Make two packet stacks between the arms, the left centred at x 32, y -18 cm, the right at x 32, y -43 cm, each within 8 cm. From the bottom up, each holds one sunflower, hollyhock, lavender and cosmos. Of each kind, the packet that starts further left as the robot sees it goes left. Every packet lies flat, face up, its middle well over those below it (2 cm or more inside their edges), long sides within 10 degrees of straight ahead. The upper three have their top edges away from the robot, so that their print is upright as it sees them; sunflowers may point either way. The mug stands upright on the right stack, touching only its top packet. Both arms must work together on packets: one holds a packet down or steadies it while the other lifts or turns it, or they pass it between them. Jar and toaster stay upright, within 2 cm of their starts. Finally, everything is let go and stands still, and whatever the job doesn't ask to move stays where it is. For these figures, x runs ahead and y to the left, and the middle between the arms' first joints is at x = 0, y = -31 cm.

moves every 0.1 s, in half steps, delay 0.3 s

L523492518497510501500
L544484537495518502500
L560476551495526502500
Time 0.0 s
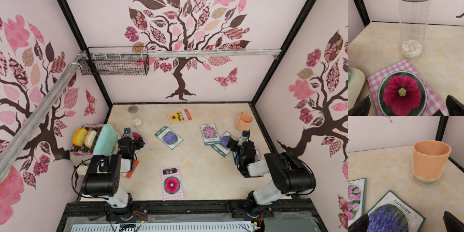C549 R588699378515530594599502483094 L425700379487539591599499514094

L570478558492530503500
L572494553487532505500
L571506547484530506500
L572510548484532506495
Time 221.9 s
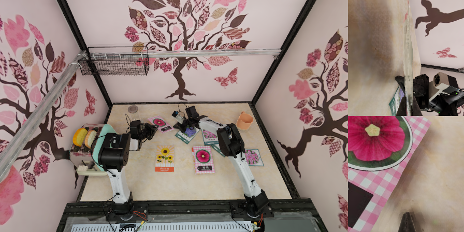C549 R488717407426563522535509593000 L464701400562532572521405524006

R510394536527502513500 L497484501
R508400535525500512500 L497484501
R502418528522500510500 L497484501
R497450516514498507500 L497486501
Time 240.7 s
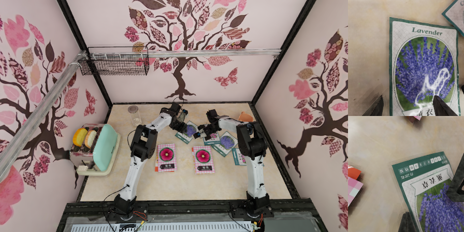C549 R524718384432573498456461581000 L507714402546587519574474438062

R503512495 L502528501
R503512495 L502528501
R503512495 L502528501
R503512495 L502528501
R503512495 L500526500
R503512495 L498524499
R503512495 L497524496
R504512495 L495524496497498505500
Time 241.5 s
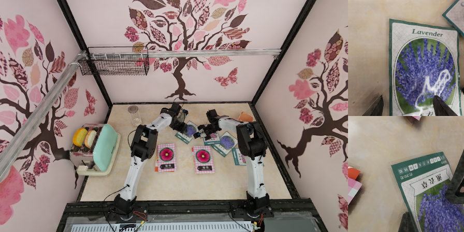C549 R523718384431573498456460580000 L508715403546586520574475437062

R505512494 L496524494497498505500
R505512494 L495524493496498505500
R505512494 L495524493496500505500
R505512494 L494524490496500505500
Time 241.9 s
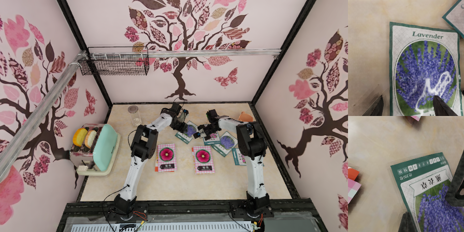C549 R523718384431572498456460580000 L508715404546586521574476437062

R505512494 L494524490496500505500
R504512495 L494524490494498504500
R504510495 L494524490493498505500
R506510496 L494524490493498505500
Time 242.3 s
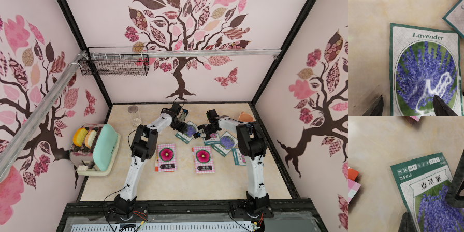C549 R523718385431572498456459580000 L508715404546586522574477437062

R506512496 L494526484493500505500
R504514495 L495530478493500505500
R504518495 L502530472493500505500
R506520496 L509528467493498505500
R506522496498502495500 L514526462491498505500
R506524496496502494500 L520524459489500504500
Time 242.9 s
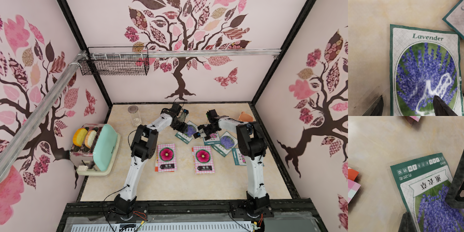C549 R523718385430572499456459580000 L508715404546586523574477437062

R507524495496502494500 L519522456487500505500
R509526495496502494500 L516520457487500505500
R509526495496502494500 L511512459485500504500
R509526495495502491500 L511504459486502502500
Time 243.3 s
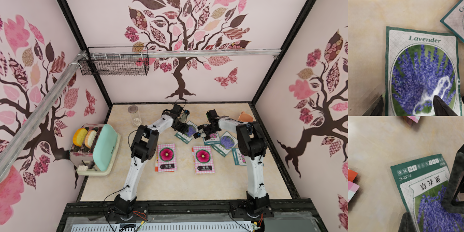C549 R523718385430571499456458580000 L510715404545585526575480437062

R509526495495502491500 L510486460478504494500
R509526495495502491500 L511470463472504484500
R509526495495502491500 L511470463472504484500
R509526495495502491500 L516462468469504476494
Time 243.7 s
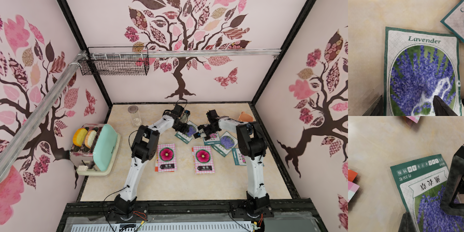C549 R523718385429571499457458580000 L510715403544586527576481437062

R509526495495502491500 L518458471469504472494
R509526495495502491500 L521456475469506467495
R509526495495502491500 L514462480476504475500
R509526495495502491500 L503468488476500475495
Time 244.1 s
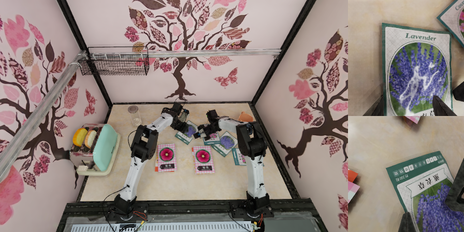C549 R522718385429570499457458580000 L510712401547586519575472440059

R509524495495502491500 L497470492475500473500
R509524495495502491500 L498468495473500469500
R509522495495502491500 L500468496468500465495
R509520495497502492500 L501468494464500459495
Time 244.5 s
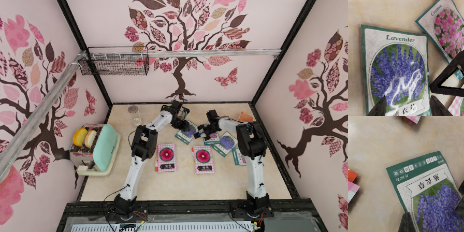C549 R522718385429570499457458580000 L513708399558581508569457442053

R509518495497502492500 L503472490462500455494
R509516495495502491500 L502474487460500454500
R507514495495502491500 L505476489462502455495
R507514495495502491500 L508474488465502457500
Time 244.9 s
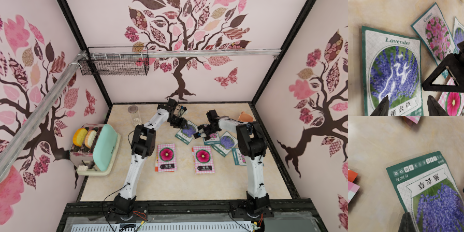C549 R522718385429570499457458580000 L512707400569572499562440450047

R509514495497502492500 L508472488475502468500
R507514495497502492500 L505468489484502477500
R507514495495502491500 L505466494492500485500
R507514495495502491500 L504468497494500488500
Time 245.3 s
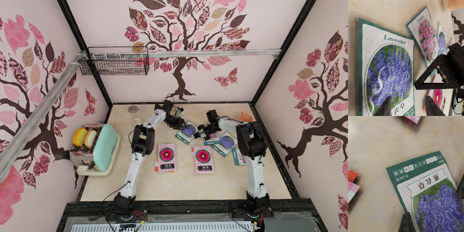C549 R522718385429570499457458580000 L512708400581558489550423461042

R509514495497502492500 L500472500496500489500
R509514495497502492500 L500474500497500492500
R507514495495502491500 L500474500497500492500
R507514495495502491500 L499474502497500492500
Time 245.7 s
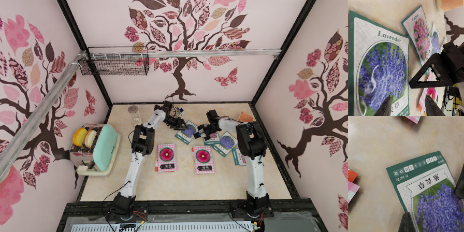C549 R522718385429570499457458580000 L513707399583553487546419465042

R507514495497502492500 L499476502497500492500
R509514495497502492500 L498476499497500492500
R509514495495502491500 L498480499496500494500
R509514495495502491500 L498482499496500494500
R509514495495502491500 L496482498496500494500
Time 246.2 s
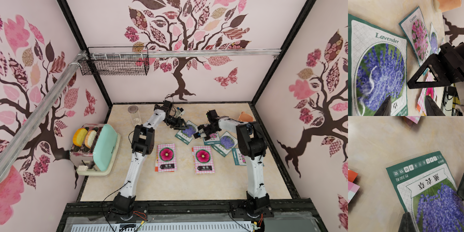C549 R522718385429570499457458580000 L513706399584553487546418464042

R509514495497502492500 L498482499496500494500
R509514495497502492500 L498482499496500494500
R509514495495502491500 L498482499496500494500
R507514495495502491500 L498482499496500494500
R507514495497502492500 L498482499497500492500
R509514495497502492500 L498484499498500495500
R509514495495502491500 L497488501
R507514495495502491500 L497490501
R507514495497502492500 L497490501
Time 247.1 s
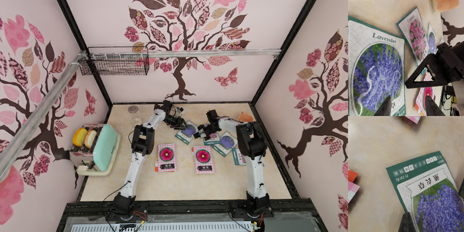C549 R522718385429570499457458580000 L513705399585552486544418465042

R509514495497502492500 L497492501
R507514495495502491500 L497492501
R507514495495502491500 L497492501
R509514495497502492500 L497492501
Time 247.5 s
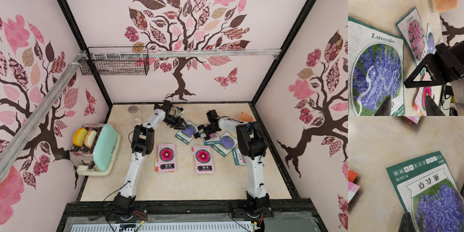C549 R522718385429570499457458580000 L513705399585551486544417465042

R507514495495502491500 L497494501
R509514495495502491500 L497494501
R509514495497502492500 L497494501
R507514495497502492500 L497494501
R509514495495502491500 L497494501
R509514495497502492500 L497494501
R509514495497502492500 L498494499
R507514495495502491500 L500496500
R509514495495502491500 L500496500
R509514495497502492500 L500496500
R507514495497502492500 L500496500
R507514495495502491500 L500496500
R507514495495502491500 L500496500
R509514495495502491500 L500496500
R507514495497502492500 L481494507509496509500
R507514495495502491500 L464490514517492519500
R509514495495502491500 L451498523526492533508
R507514495497502492500 L450488536538494541508
R507514495497502492500 L460486536546498542508
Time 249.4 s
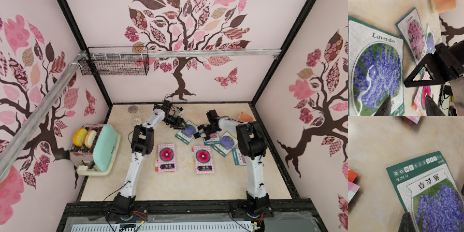C549 R522718385429570499457458580000 L512706399585552486545417467042

R509514495495502491500 L470492530548502543500
R509514495497502492500 L479488521538502532500
R507514495495502491500 L487494518534502527500
R507514495495502491500 L497496512530502521500
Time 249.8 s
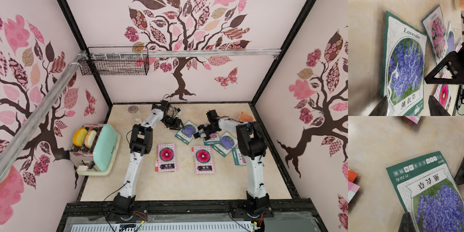C549 R522718385429570499457458580000 L505710402575566494559429461052

R507514495495502491500 L500496509526502519500
R509514495495502491500 L503490508524502516500
R509514495497502492500 L502496510520502514500
R509514495497502492500 L501500507518502513500
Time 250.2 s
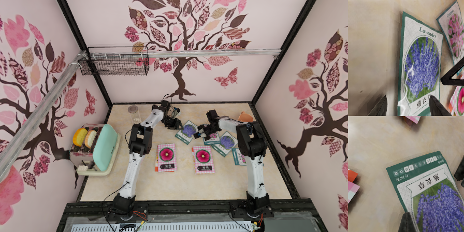C549 R522718385429570499457458580000 L503713403567574500566440455052

R507514495495502491500 L500504504516502512500
R507514495495502491500 L501508503514502511500
R507514495497502492500 L501512503513502511500
R509514495497502492500 L499512502511502510500
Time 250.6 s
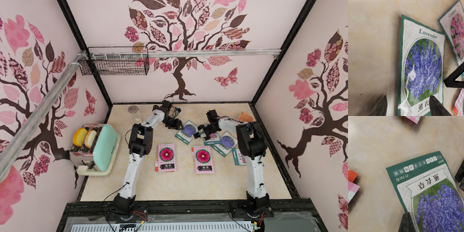C549 R522718385429570499457458580000 L503713403565576503567444451052

R507514495495502491500 L500512500508502511500
R507514495497502492500 L498512499508500511500
R507514495497502492500 L499510497508500511500
R507514495495502491500 L499510497506500510500
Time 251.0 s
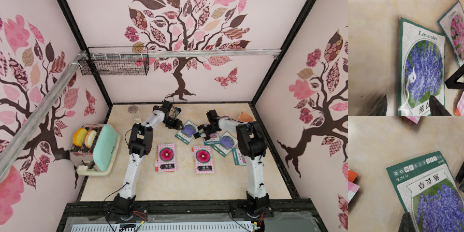C549 R522718385429570499457458580000 L504713404565576505567446450052

R509514495495502491500 L497512496506500512500
R509514495497502492500 L497512496506500512500
R507514495495502491500 L497510496506500512500
R507514495495502491500 L499510497506500512500
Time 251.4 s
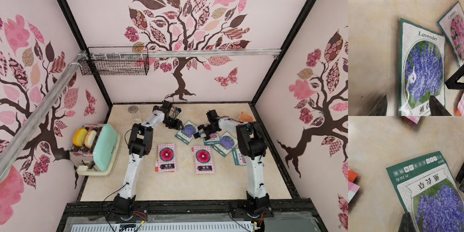C549 R522718385429570499457458580000 L504713404565575506567446449052

R509514495497502492500 L499510497506500512500
R507514495497502492500 L497512496506500512500
R507514495495502491500 L497510496506500512500
R509514495495502491500 L497510496506500512500
R509514495497502492500 L507512490506500512500
R507516495497502492500 L514512485506498512500
R509518495495502491500 L521512479506498512500
R509520495495502491500 L526512475504498511500
R509520495497502492500 L524512474500498509500
R509522495497502492500 L521510475500498509500
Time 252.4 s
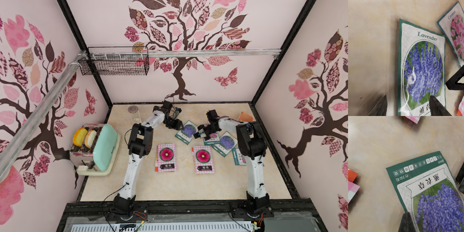C549 R522718385429570499457458580000 L504713404565576507567447448053

R509522495495502491500 L514508476498498508500
R509524495495502491500 L511506477497498510500
R509522495497502492500 L511488477489500499500
R507522495497502492500 L509474478483500490500
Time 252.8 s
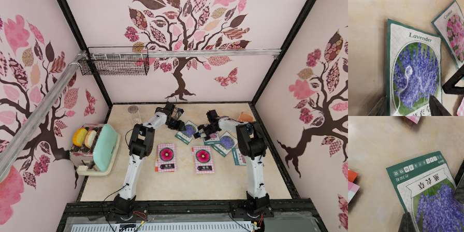C549 R522718385429570499457458580000 L508713402565576509568449447053

R509524495495502491500 L510470478484502488500
R509522495495502491500 L514462480479502479500
R509522495495502491500 L516462481477504474500
R509522495495502491500 L519464483477504474500
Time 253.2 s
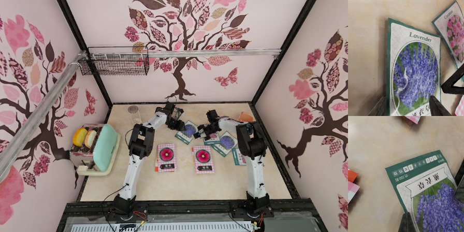C549 R522718384429570499457458580000 L507712402565576508568447450053

R509522495495502491500 L518472480482504478500
R509520495495502491500 L521474479482504478494
R509520495495502491500 L522474477479504474494
R509520495495502491500 L526472479478504472495
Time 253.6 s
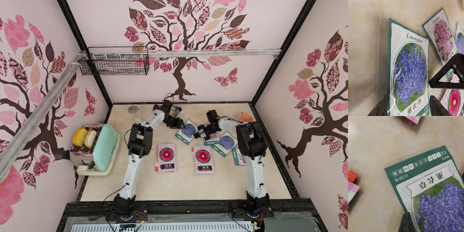C549 R522718384429570498457458580000 L507708402571570502563437455053

R509518495495502491500 L529474476474504466494
R509516495495502491500 L530476474473506460495
R509514495495502491500 L529480476471506459495
R508514497497502492500 L528486478472506462500
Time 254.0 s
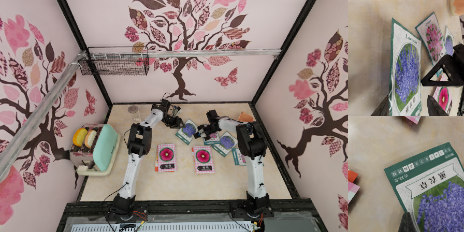C549 R522718384429570498457458580000 L507706402577563498558429460046

R508514497497502492500 L520486485482504473500
R508514497497502492500 L515484492491504482500
R508514497497502492500 L512482497498502490500
R508514497497502492500 L510486498501502494500
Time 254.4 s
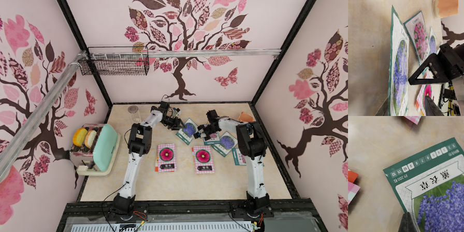C549 R522718384429570498457458580000 L509706399586549489545415471041

R508514497497502492500 L509492500
R508514497497502492500 L507492499
R508514497497502492500 L507494499
R508514497497502492500 L506494501
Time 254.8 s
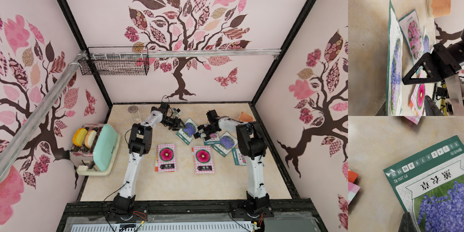C549 R522718384429570498457458580000 L510705398588545487541412474041

R508512497497502492500 L506494501
R508512497497502492500 L506494501
R508512497497502492500 L506494501
R508512497497502492500 L506494501
R508512497497502492500 L506494501
R508512497497502492500 L506496501
R508512497497502492500 L504498500
R508512497497502492500 L504498500
R508512497497502492500 L504498500
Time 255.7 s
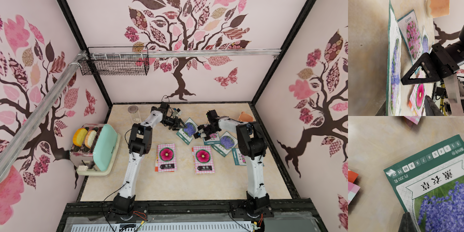C549 R522718384429570498457458580000 L511704398589544487540412474041

R508512497497502492500 L504498500
R508512497497502492500
R508512497497502492500
R508512497497502492500
R508512497497502492500
R508508497497502492500 L499502502501500498494
R508504497497502492500 L496508503501500498494
R508500497497502492500 L496514505501500498488
R508494497497502492500 L494520504500500500488
R508488497497502492500 L491526505500500500488
R508482497496502494500 L488528506500500500488
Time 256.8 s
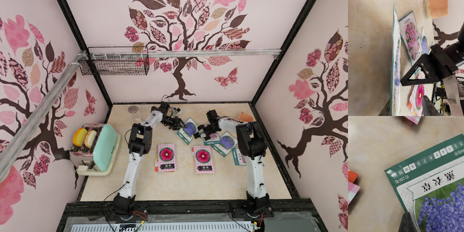C549 R522718384429570498457458580000 L511704398589543488539412473033

R508474497496502494500 L488522506500500500488
R508468497 L488516506502500501490
R512458494 L491506505503502499493
R514450494 L494498504504502500495
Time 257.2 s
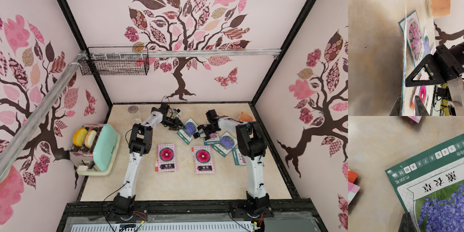C549 R523718384431572498456460580000 L511707399589543487539412474015

R519436489 L491486505500502496495
R523422484 L488480503493500492500
R526412479504500506500 L484468506487500485500
R528400483508500511500 L480462506482500482504
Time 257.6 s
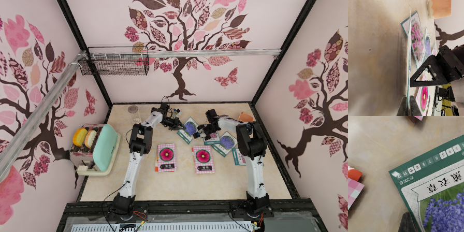C549 R524718383433575497455463581000 L510707400589543488539412472005

R527392491514500513500 L478466505482500482500
R521392497515500514500 L478474500482500487500
R511404501516498517500 L484488492486502491500
R503420504515498516500 L489498490489502495500
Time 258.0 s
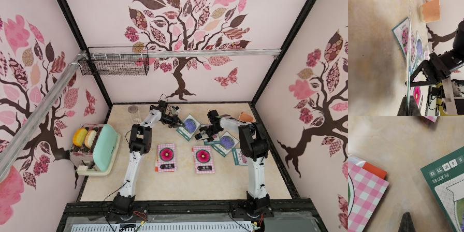C549 R528716378437577492453470583000 L509701402592536487532409475004

R497428507515498516500 L494504488492502498500
R495428511515498516500 L495504491494502499500
R493428514515498516500 L494504495
R493426514516500517500 L495504496
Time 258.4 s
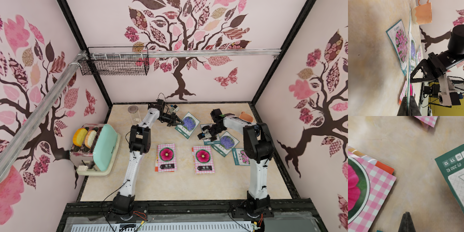C549 R531712376437578493453470583000 L507698403594531485528406480004

R492426516516500517500 L494506495
R491426518516500517500 L494506495
R491426518516500517500 L495506496
R493426519516500517500 L495506497
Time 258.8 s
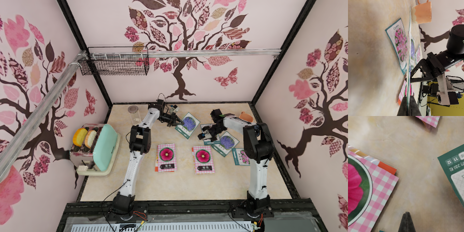C549 R531712376438578492453471583000 L508698403594531484528406480004

R493426519516500517500 L495506497
R493426519516500517500 L495506497
R491426518516500517500 L495506496
R491426518516500517500 L495506497
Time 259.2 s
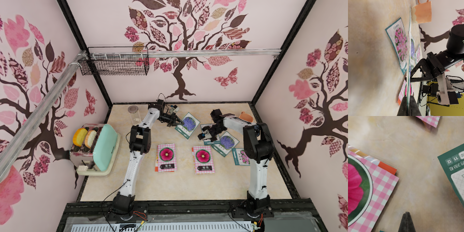C549 R531712376438578492453471583000 L507698402594531484528406481004

R492430516516500517500 L495506497
R490434515515498516500 L495506497
R491438514515498516500 L495504497
R489438513515498516500 L495504497
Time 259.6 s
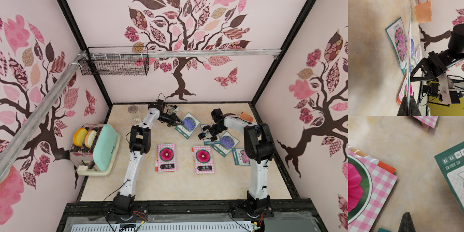C549 R532711376437578493453470583000 L507698402594531484527406481004

R489438514513498515500 L495504497
R489438514513500515500 L495504497
R489438514513500515500 L495504497
R489438514515500516500 L495504497
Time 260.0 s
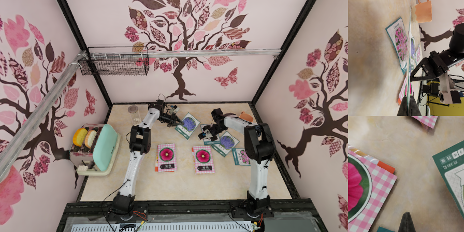C549 R532711376437578493453469583000 L507698402594531484527406481004

R489438514515498516500 L495504497
R489438514515498516500 L495504497
R489440514515500516500 L495504497
R489438514513500515500 L496504498
R489440514513500515500 L497502496
R489440514515498516500
R489440514515498516500
R489440514513498515500
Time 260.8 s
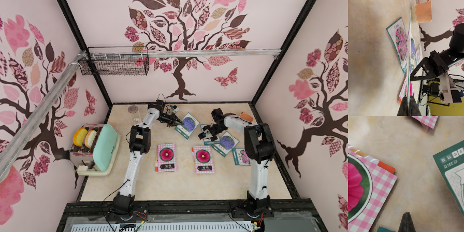C549 R532711376437578493453469583000 L507699402594530484527406481004

R500500500500500500500 L500500500
hold
hold
R497492501
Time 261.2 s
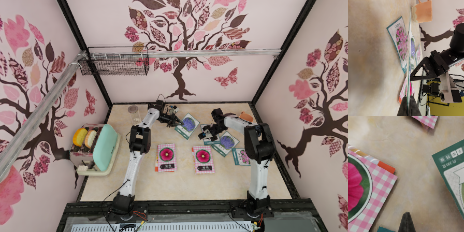C549 R532711376437578493453469583000 L507699402594530484527406481004

R495486502502500505500
R495486502502500505500
R495486502502500505500
R495486502502500505500
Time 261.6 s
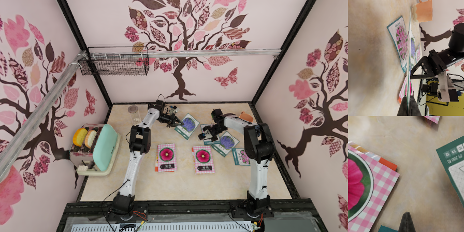C549 R533712376439579493453471583000 L507699402594531484528406482004

R495486502502500505500
R493486501502500505500
R495486502502500505500
R495486502502500505500
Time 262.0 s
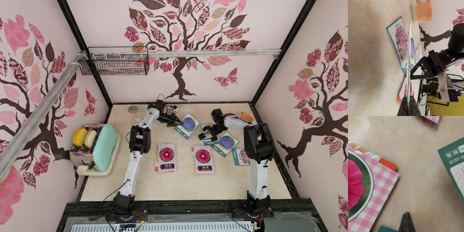C549 R533712376439579493453471583000 L507699402594530484527406481004

R495488502502500505500
R498482504497510505508 L487482481502492501500
R501476507493520505508 L477462460502484501500
R504470511491528505507 L470438452504480502500
R505462518492534503506 L471398473525476499500
R509454522494536504506 L468394478531474500500
